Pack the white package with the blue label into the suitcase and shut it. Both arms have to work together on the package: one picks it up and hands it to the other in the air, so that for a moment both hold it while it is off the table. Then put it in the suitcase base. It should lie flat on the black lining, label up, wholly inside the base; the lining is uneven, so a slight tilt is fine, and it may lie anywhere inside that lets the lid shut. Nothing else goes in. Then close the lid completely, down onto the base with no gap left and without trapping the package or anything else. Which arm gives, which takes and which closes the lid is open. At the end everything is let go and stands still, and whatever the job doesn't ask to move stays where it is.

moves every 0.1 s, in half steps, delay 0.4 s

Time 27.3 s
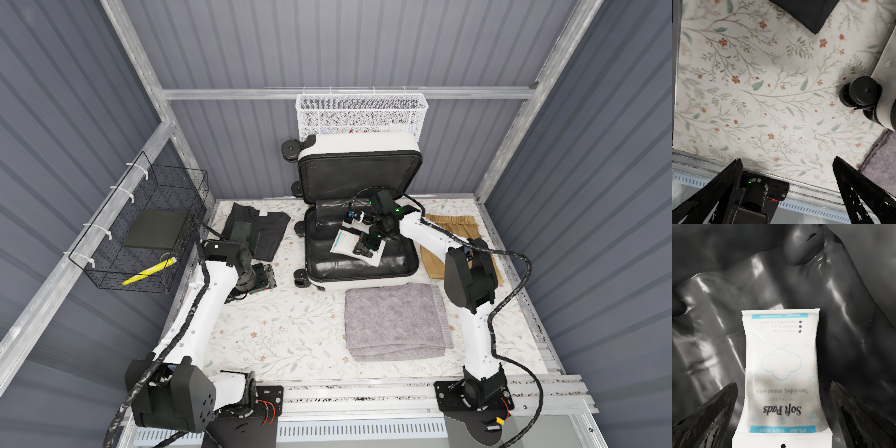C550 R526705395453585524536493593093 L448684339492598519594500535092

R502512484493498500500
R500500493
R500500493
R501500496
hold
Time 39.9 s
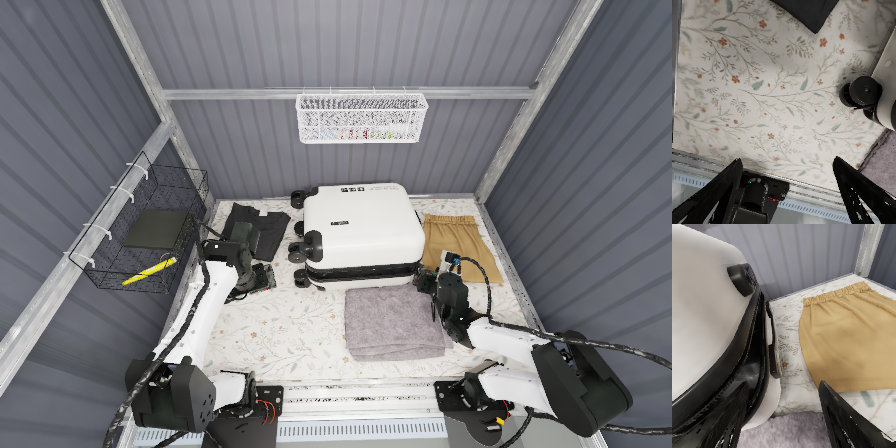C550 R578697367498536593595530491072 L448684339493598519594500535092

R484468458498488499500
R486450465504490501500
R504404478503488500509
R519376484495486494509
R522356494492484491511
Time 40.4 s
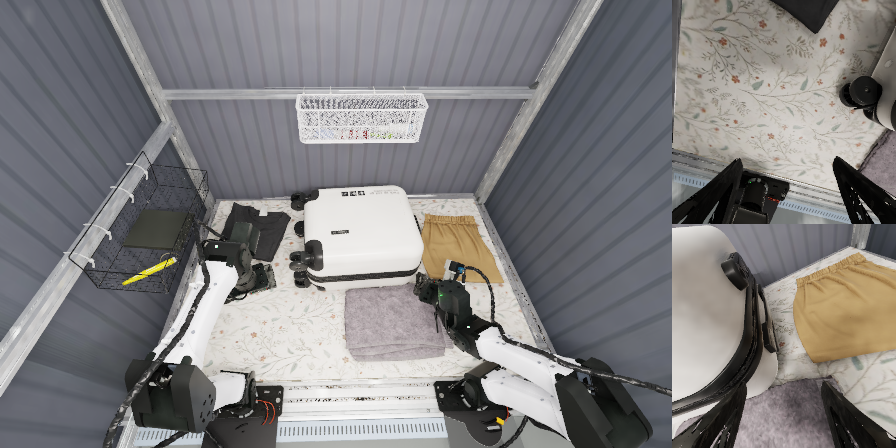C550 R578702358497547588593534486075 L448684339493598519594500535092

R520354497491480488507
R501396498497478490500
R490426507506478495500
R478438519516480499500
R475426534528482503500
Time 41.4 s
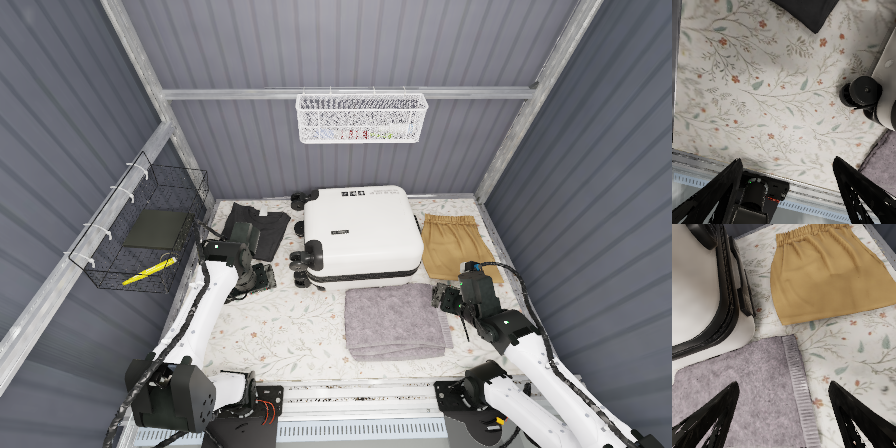C550 R587694342498574568596519481090 L448684339493598519594500535092

R489456532522498507500
R491466526518500506500
R494474521514502505500
R496480515512502504500
R498488509508502503500
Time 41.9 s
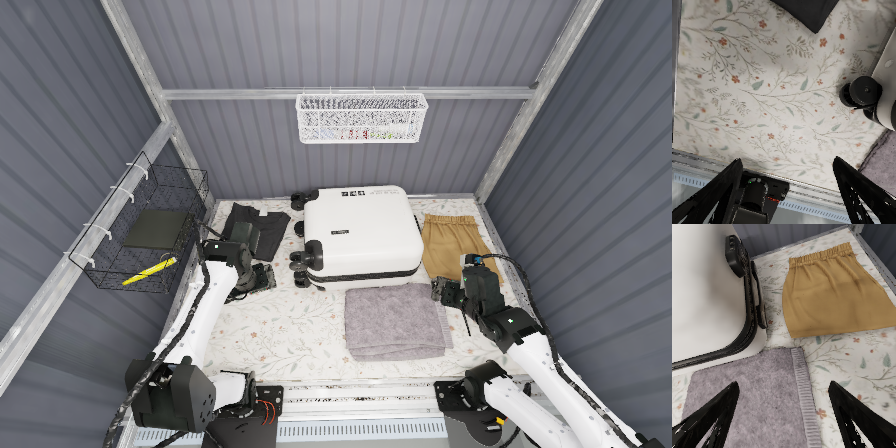C550 R585687346495567574597521488090 L448684339493598519594500535092

R499494504
hold
hold
R501504498
R501504498
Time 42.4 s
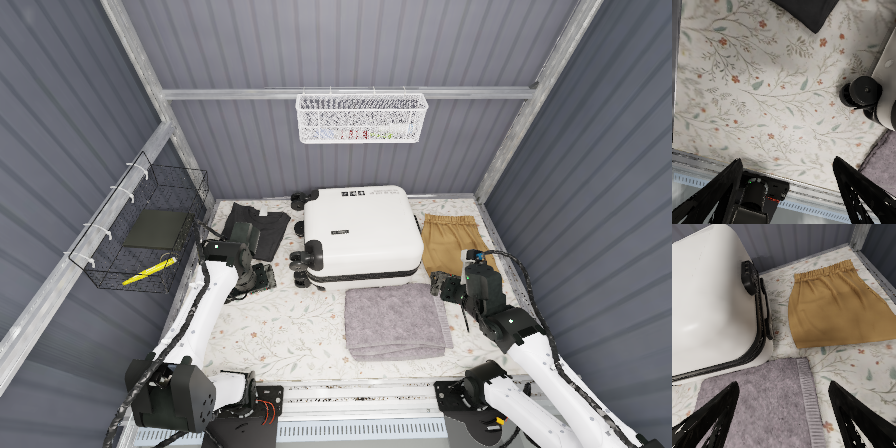C550 R584683349493561579597524490090 L448684339493598519594500535092

R501504498
R501504498
R501504498
R501504498
R501504498
R501504498
R501504498
R501504498
R501504498
R501504498
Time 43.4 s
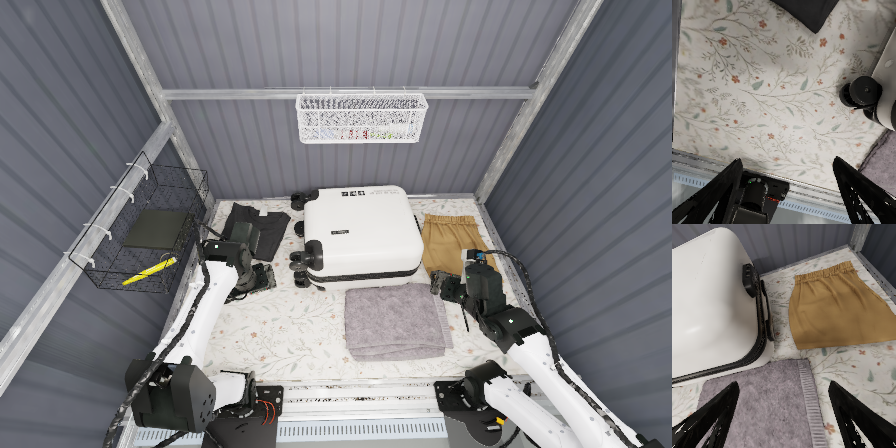C550 R584682349493561579596524490090 L448684339493598519594500535092

R501504498
R501504498
R501504498
R501504498
R501504498
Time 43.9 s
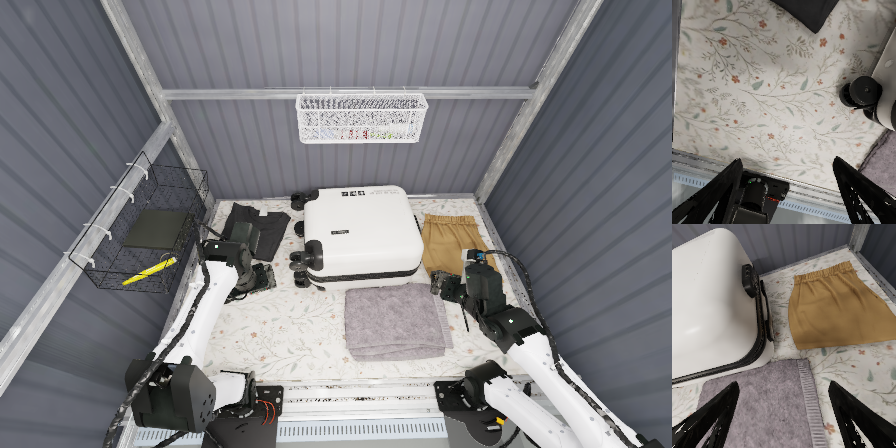C550 R584682349493561579596524489090 L448684339493598519594500535092

R501504498
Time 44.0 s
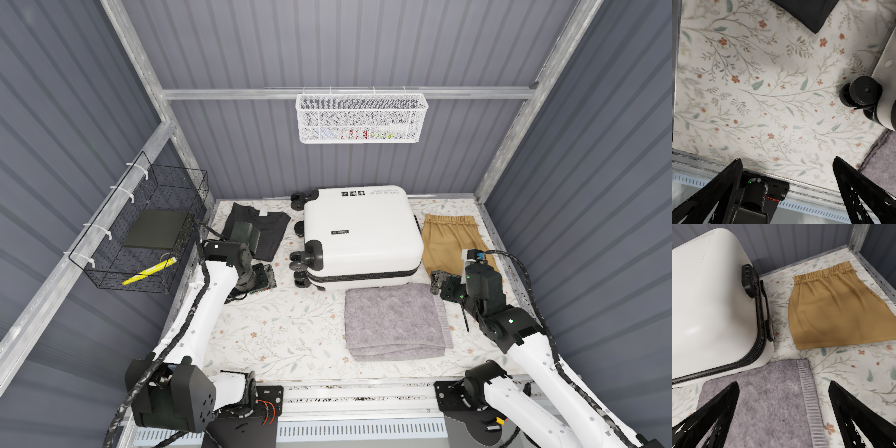C550 R584682349493561579596524489090 L448684339493598519594500535092

done
